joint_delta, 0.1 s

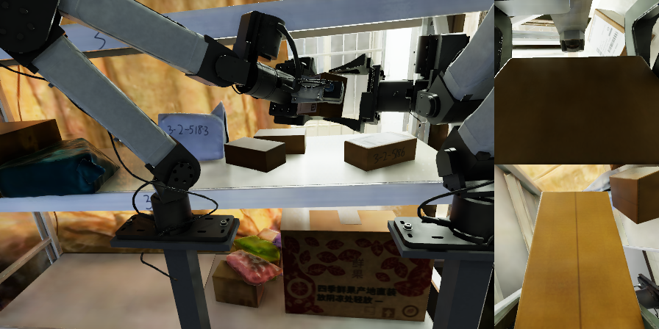R joints 9 59 6 55 -61 110, 210 -49 187, 35 94 2, -30 13 -95, 92. L joints -52 55 25 10 -15 83, 238 -7 182, 76 -56 -34, -29 18 -94, 83. Camera -414 5 278, 92 20 -34, 17 -98 -9

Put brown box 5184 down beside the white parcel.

R391539493538393512501 L495498502494476491495
